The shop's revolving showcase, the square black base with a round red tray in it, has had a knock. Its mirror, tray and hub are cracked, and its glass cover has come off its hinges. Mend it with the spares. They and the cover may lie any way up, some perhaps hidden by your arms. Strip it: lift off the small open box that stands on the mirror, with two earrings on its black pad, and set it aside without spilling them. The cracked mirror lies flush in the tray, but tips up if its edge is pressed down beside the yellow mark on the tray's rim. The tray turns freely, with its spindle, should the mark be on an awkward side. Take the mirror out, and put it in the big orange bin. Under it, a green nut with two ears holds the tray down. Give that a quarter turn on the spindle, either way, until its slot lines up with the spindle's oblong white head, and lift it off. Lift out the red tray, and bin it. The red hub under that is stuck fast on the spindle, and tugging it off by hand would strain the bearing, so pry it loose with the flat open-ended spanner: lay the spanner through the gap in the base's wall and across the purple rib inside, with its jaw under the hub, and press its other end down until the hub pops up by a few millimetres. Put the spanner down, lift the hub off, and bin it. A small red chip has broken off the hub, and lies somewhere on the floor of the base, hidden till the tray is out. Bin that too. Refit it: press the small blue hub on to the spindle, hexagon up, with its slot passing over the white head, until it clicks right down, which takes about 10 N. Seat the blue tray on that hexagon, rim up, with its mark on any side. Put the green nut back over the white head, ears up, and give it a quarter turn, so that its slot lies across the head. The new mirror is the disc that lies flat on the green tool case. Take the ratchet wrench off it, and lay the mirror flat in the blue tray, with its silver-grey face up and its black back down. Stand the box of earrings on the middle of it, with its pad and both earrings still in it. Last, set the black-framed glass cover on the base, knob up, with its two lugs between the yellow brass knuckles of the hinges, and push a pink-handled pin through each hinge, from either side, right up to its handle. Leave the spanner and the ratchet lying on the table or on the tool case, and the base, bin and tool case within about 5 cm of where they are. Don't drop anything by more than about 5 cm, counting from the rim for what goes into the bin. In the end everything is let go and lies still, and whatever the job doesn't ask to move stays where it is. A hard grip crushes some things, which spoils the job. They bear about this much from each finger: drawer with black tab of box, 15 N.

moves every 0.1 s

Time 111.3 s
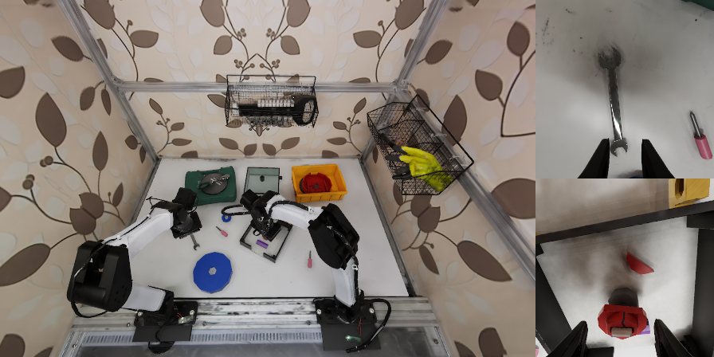C550 R496708356501600507577504437062 L422703358494597522591496541029

R503506501 L503481530504527500505
R503505501 L504483530504529500505
R503505501 L505485531505529500505
R502504502 L506484532506529499500
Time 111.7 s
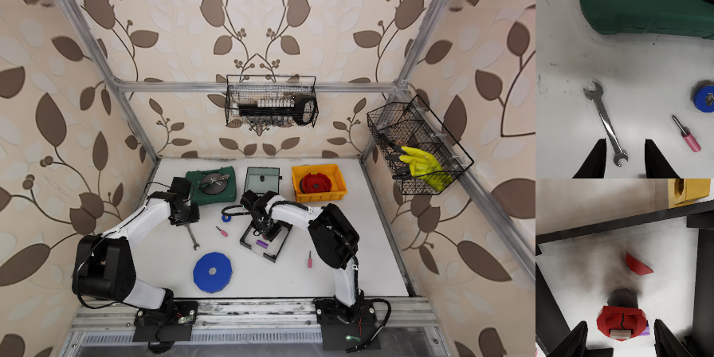C550 R496708356501600507577504437062 L422698367500597526598495517035

R502504502 L506485533506530499500
R502503501 L506485534506530499500
R501501501 L506486535507530498500
L507487534507530498500
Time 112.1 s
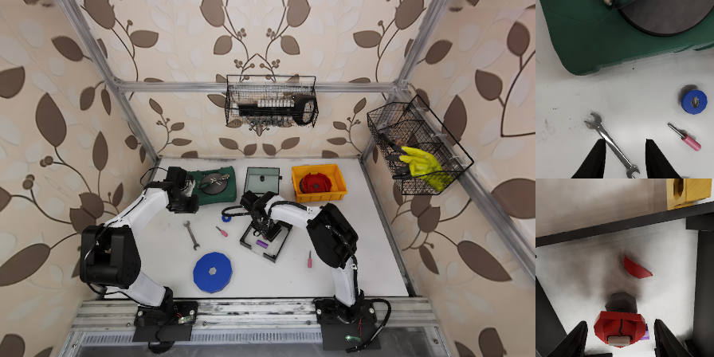C550 R497709356502600507577503436062 L422694377508595529599494490036

L508488533507530498500
L509488533507530498500
L509489533507530498500
L508490532507530498500
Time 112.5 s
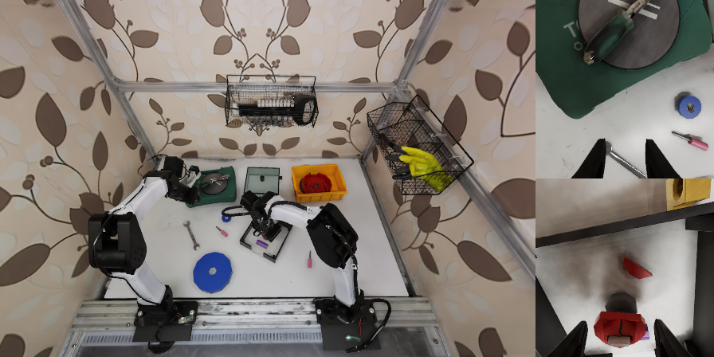C550 R497709356502600507577503436062 L422691388517594531593495464036

L508492531507530497500
L508493531507530497500
L509495531507530497500
L509495530507530497500
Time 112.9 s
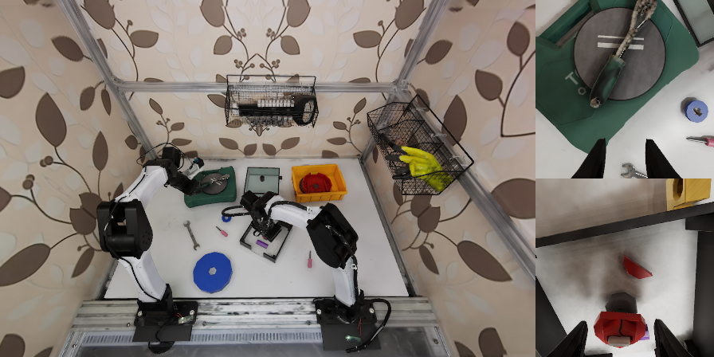C550 R497709356502600507577503436062 L423689399526592530580496440036

L509497519505522497500
L508498516504520497500
L508498515503519497500
L507498518504519497500
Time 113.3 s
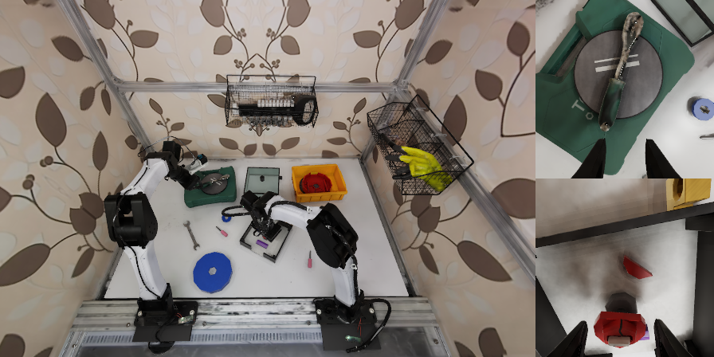C550 R497709356502600507577503436062 L424689404532591527569498428036

L506499513503514497500
L505501508502512496500
L506500507502511496500
L506500510502511496500
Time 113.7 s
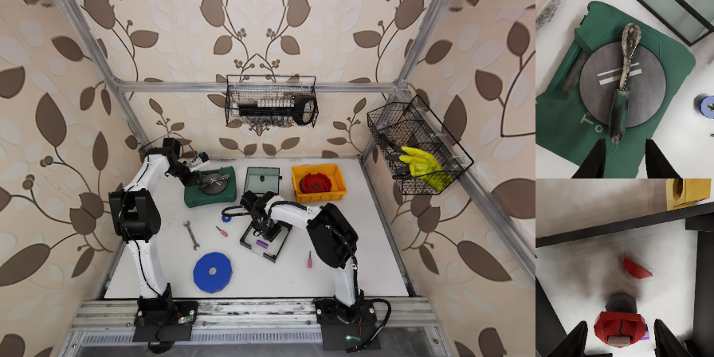C550 R497709356502600507577503436062 L424688409536590526559500419036

L505501510502510497500
L505502509502510497500
L505502508502509496500
L505502507501508496500
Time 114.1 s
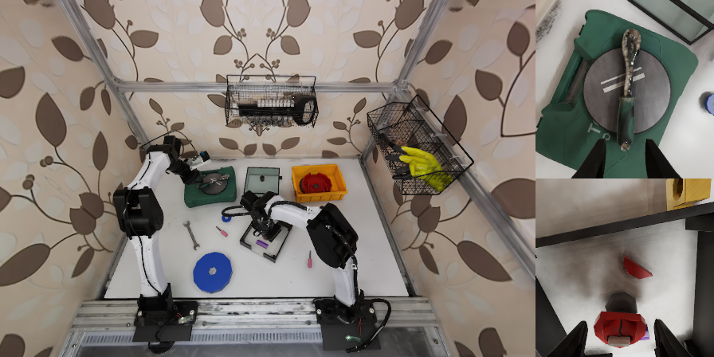C550 R497709356502600507577503436062 L424689412538589524552501415036

L505501505501506496500
L505501502501504496500
L505501500500502497500
L504500501500502497500
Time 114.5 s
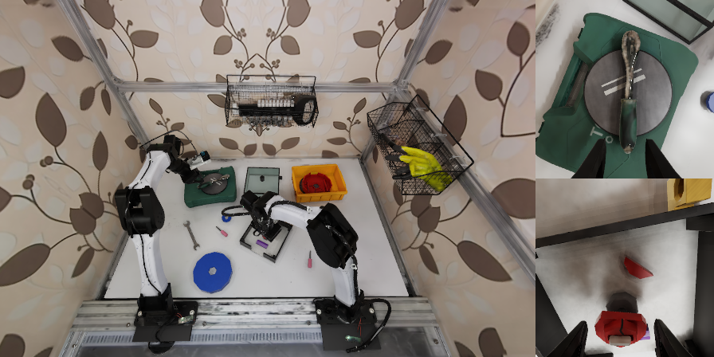C550 R496709356502600507577503436062 L424689412539589523549501413036

L504500501500501497500
L504500501501501497500
L503501501
L501501501
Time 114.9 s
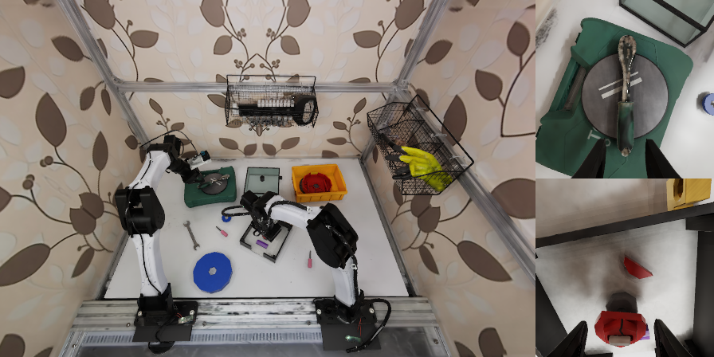C550 R496709356502600507577503436062 L426689412541588523548500413036

L500502500
L500503500
L499502500
hold
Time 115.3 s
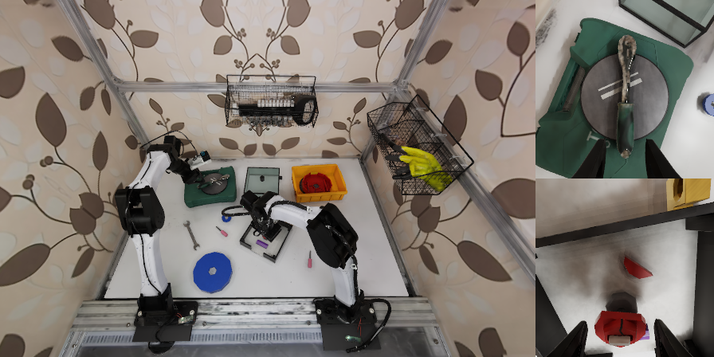C550 R496709356502600507577503436062 L426689412542588523548500413036

hold
hold
R500500500500500500495 L507511508502501500500
R500500500500500500495 L514521516504501500500
R500500500500500500490 L516526519505501500500
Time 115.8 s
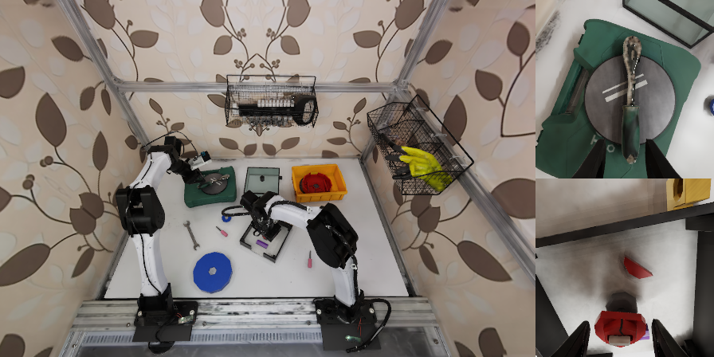C550 R496709356502600507577503436057 L426690414542587525548502413036

R500500500500500500490 L516528513502501500500
R500500500500500500490 L516525507499500500500
R500500500500500500490 L514519503498499500500
R500500500501500500490 L511517502497499500500
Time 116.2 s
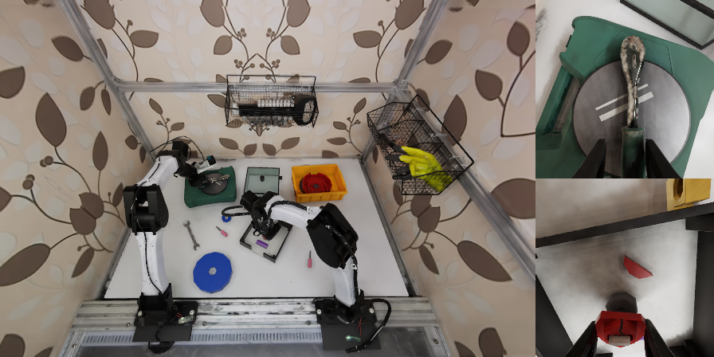C550 R496709356502600507577503436042 L430699416543587524547502412036

R500500500500500500490 L508513501497498500500
R500500500500500500490 L506509501
R500498500496500502495 L504505500
R499495499491500504495 L504504500
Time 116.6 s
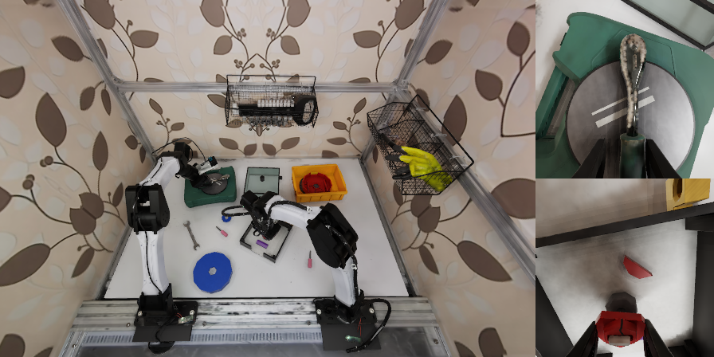C550 R497709356502600507577503436041 L431701416543587523547501412036

R498491498491500504495 L504504499
R498487498493499503505 L504503499
R498484498497499502500 L504503499
R498484498 L502503500
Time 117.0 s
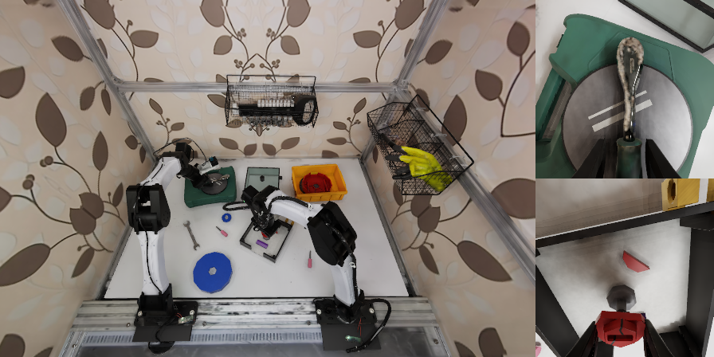C550 R496706356501600500576500435041 L432701416543587523548500412036

R499477498 L499503500
R499470497 L498502500
R510469507502495500500 L498502500
R520472517504490499500
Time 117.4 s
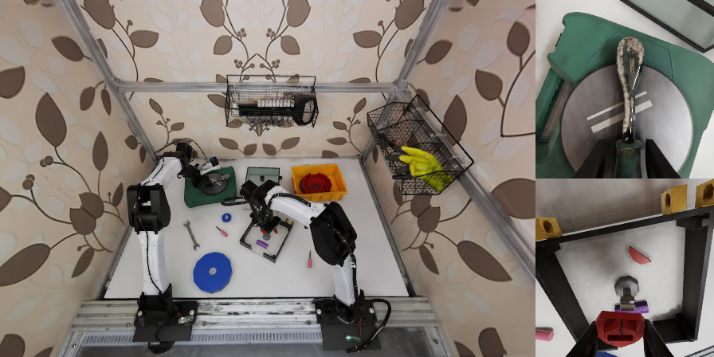C550 R496700358500600501577500437041 L432702416542588523548500412036

R526477521506488498500
R530477527508486498500
R529476530510484498500
R526477529511484499500
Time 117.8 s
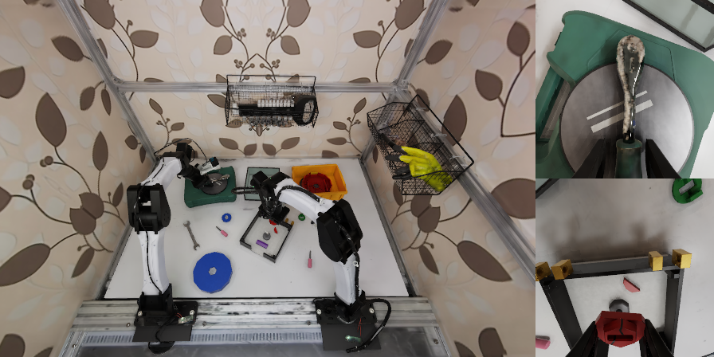C550 R504697365503600504582500443041 L432702416542588523548500412036

R526477532512483499500
R526478535513482499500
R523480534512483499500
R524481536513482499500
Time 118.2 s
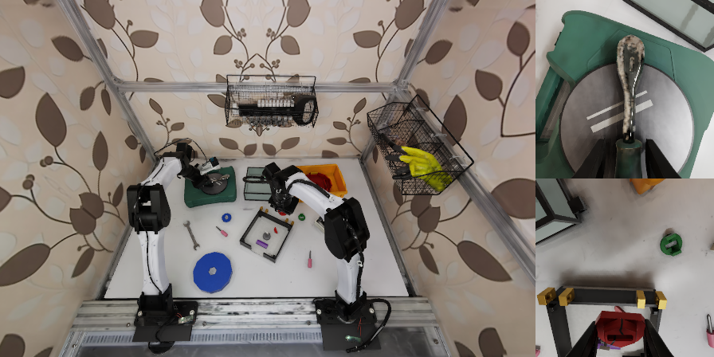C550 R515694375504599512590501456041 L432702416542588523548500412036

R523481538514482499500
R521481536514482499500
R523482539515482499500
R523482540516482499500
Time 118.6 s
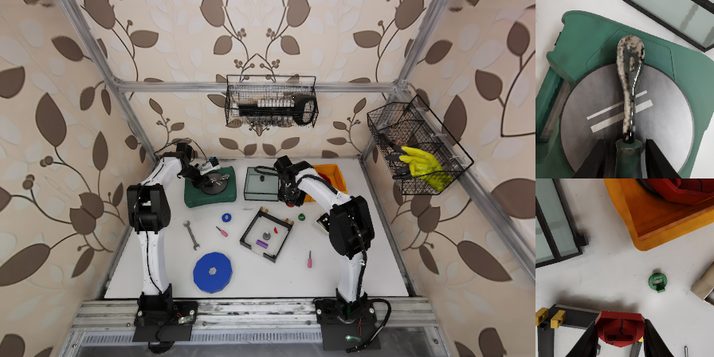C550 R523693384504598519595502470041 L432702416542588523548500412036

R521483538515483499500
R522485539515482499500
R522487539515481498500
R520488537515482499500
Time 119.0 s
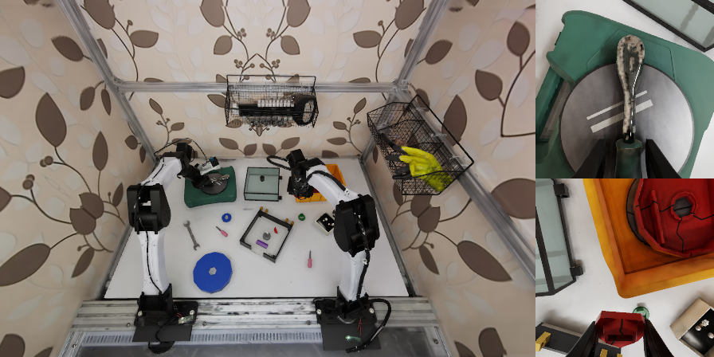C550 R532692395503596529599502483041 L432702416542588523548500412036

R520492539515482499500
R520496539514481499500
R517498537513482499500
R517503538512481499500
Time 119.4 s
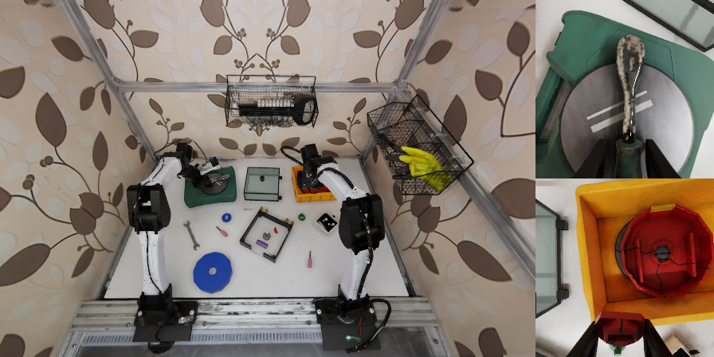C550 R541690405501592540600501496041 L432702416542588523548500412036

R517509539512481499500
R515511538511481499500
R507516530509486500500
R497517520508489501500
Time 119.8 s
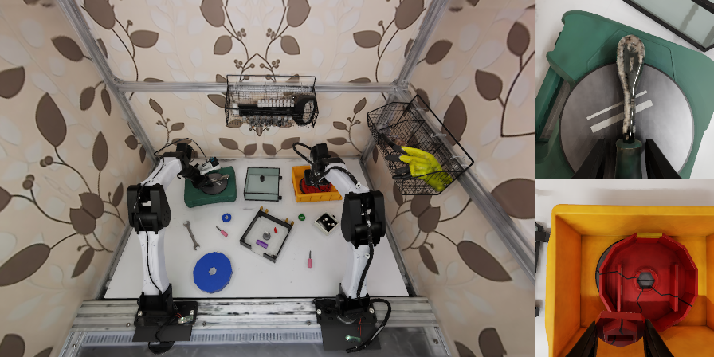C550 R549695413498590544600498508041 L432702416542588523548500412036

R492518514507493502500
R489519509505494502500
R490517509504495502500
R490513509504496503500
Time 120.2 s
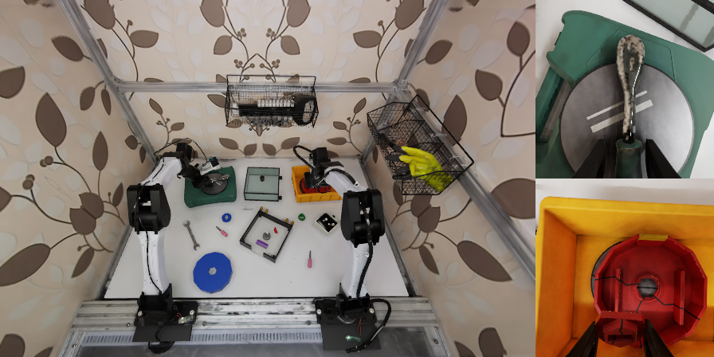C550 R549700414497589546599498511041 L432702416542588523548500412036

R490512508504496503500
R491512506504497503500
R491512506503497502500
R491513506503497502500
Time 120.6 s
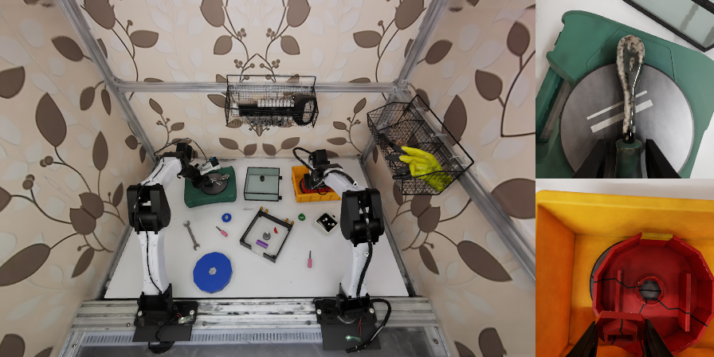C550 R549702414497589546599498511041 L432702416542588523548500412036

R491512506503497502500
R491509505503497502500
R491507505503497502500
R492505505503497502500
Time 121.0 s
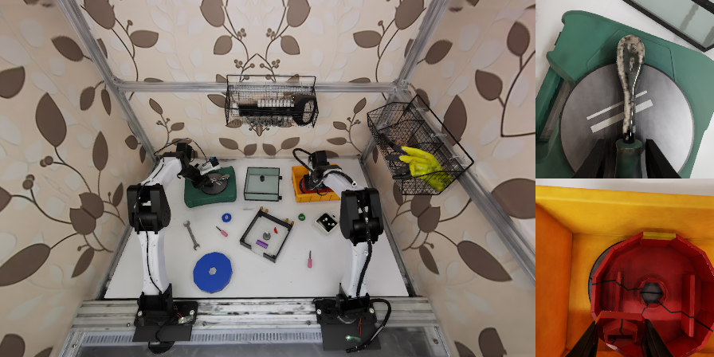C550 R549704415497588547599498511041 L432702416542588523548500412036

R491505504503497502500
R491505503502497502500
R491505503502497502500
R492504503502497502500
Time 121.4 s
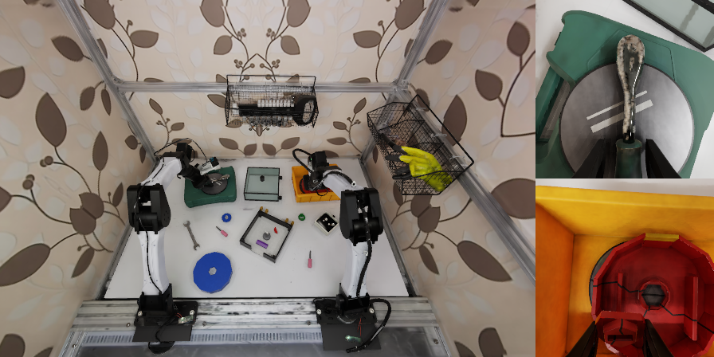C550 R549704415496588547599498511041 L432702416542588523548500412036

R493502503502498502500
R496501502
R498500501
hold
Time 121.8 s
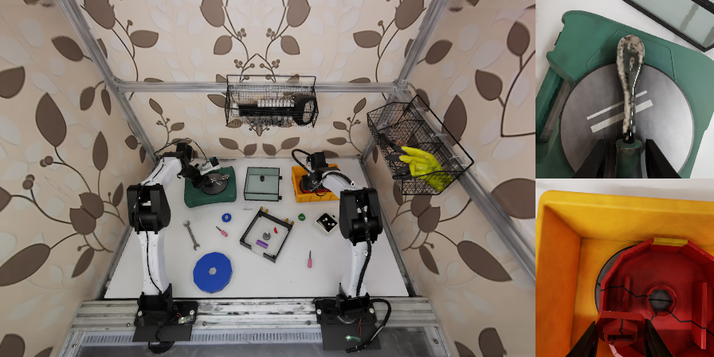C550 R547705416494587549599500513041 L432702416542588523548500412036

hold
hold
hold
hold
R501500500500500500521 L500500500500501500491
